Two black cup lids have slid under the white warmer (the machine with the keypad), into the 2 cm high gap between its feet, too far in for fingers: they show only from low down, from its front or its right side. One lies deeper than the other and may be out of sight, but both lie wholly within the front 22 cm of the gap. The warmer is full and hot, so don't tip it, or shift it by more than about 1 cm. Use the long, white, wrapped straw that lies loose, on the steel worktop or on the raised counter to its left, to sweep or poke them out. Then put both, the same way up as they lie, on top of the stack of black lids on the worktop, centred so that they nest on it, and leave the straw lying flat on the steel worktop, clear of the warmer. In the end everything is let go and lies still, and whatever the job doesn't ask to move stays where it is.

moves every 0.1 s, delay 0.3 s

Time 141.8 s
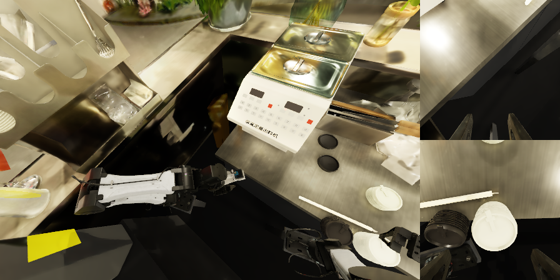C561 R622653222507599508580499440094 L500660276563577512514503401042

R494502497 L504479495498503491500
R493502497 L504479495498503491500
R493502498 L504478495499503491500
R494502498 L504480495499503491500
R495501499 L504485496499502493500
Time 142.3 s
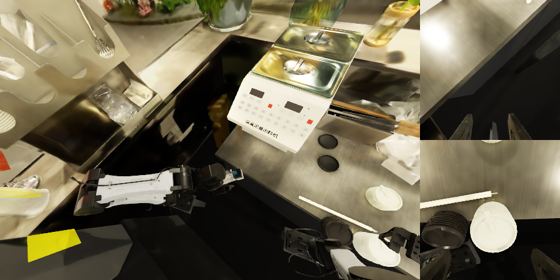C561 R622654222508599508580498440094 L499660277562577512515503401042

R496500499 L503492497499501496500
R497500500 L503497499
R498500500 L502498500
L502498500
L502499501
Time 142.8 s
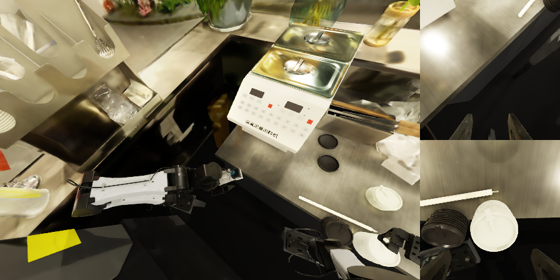C561 R621654221507600507580499441094 L500655275568573510513501401042

L501499501
hold
hold
hold
R501508497
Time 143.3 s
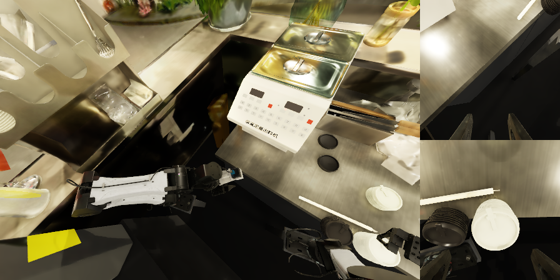C561 R621654221506600507581499441094 L500655275569572510513501401042

R502514495
R503517494500499500500
R506515496
R508513497
R507512498500500498500
R506509499
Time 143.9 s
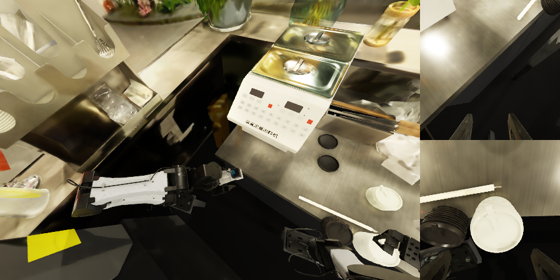C561 R620658220504600507580501440094 L500655275569572510513501401042

R506509499
R506509499
R505511499
R504509500
R504506500
